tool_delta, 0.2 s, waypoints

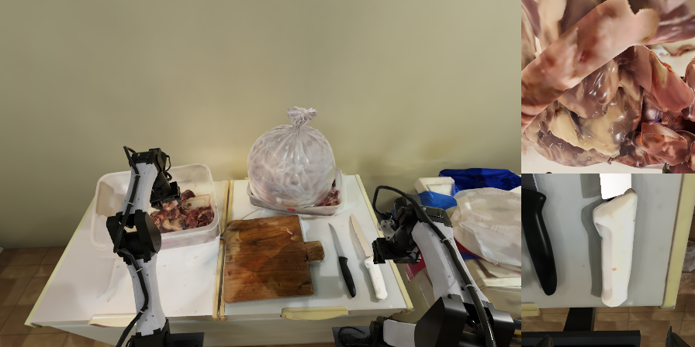R 364 734 299, 1 100 1, 100 -1 1, 64. L -372 755 534, 1 100 1, 94 -1 34, 60. Camera 886, -2 74 68, 100 3 0

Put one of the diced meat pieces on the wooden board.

R500500500500500500501 L496521489495501471501
